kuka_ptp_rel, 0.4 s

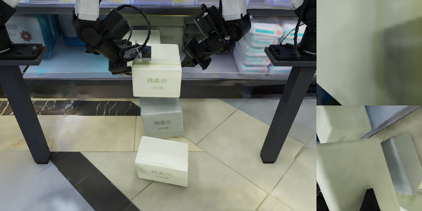R joints 54 144 34 65 -5 82, 208 -92 -148, 34 61 -72, -30 -65 -70, 0. L joints -66 141 36 54 -18 39, 198 88 -144, 52 -41 -74, -82 0 -58, 60. Camera -631 9 361, 77 -2 -64, -1 -100 1

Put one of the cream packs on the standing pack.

R: PTP_REL {A1 3.93, A2 -13.47, A3 4.52, A4 -12.52, A5 7.11, A6 5.16}
L: PTP_REL {A1 9.14, A2 -18.13, A3 -9.37, A4 -3.81, A5 8.83, A6 8.23}
L: GRIP(59.8)
